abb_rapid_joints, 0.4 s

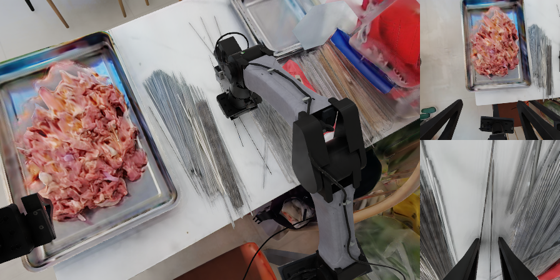R joints 8 133 107 -62 1 -1, 449 -170 13, 2 -1 -100, 14 -99 1, 33. L joints 13 77 98 -84 6 10, 276 278 306, 46 1 -89, 2 -100 0, 92. Camera 154 12 751, 31 -11 -94, -32 -95 1
T_ROB_R: MoveAbsJ [7.6,133.0,107.3,-62.3,1.2,-0.9], vmax, fine, tool0;
T_ROB_R: g_MoveTo 33.0;
T_ROB_L: MoveAbsJ [12.9,76.9,98.0,-83.8,5.8,10.2], vmax, fine, tool0;
T_ROB_L: g_MoveTo 91.9;

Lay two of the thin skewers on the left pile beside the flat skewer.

T_ROB_R: MoveAbsJ [7.4,134.3,107.0,-62.1,1.2,-1.0], vmax, fine, tool0;
T_ROB_R: g_MoveTo 18.8;
T_ROB_L: g_MoveTo 92.0;
